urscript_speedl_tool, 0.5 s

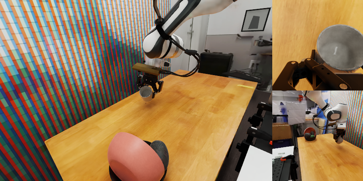R 31 348 649, -23 97 -7, -85 -16 50, 74. Camera 424, -4 44 90, 100 8 0

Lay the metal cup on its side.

speedl(in_tool([-0.010, -0.063, 0.007, 0.00, -0.62, -0.35]), a=5)
rq_move(155)
